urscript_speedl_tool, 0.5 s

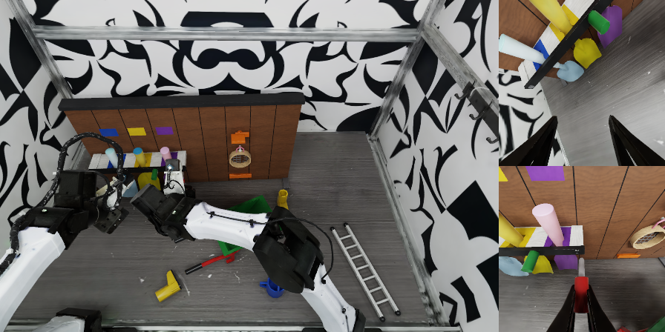R -181 709 494, -4 48 88, 100 1 4, 16. L -357 700 426, -5 77 63, 78 43 -46, 75. Camera 870, 1 78 63, 100 -2 0

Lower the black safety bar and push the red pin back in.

speedl(in_tool([0.001, 0.005, 0.004, 0.00, -0.01, -0.01]), a=5) # right
rq_move(250) # right
speedl(in_tool([-0.029, -0.012, -0.018, -0.27, -0.09, -0.35]), a=5) # left
rq_move(34) # left
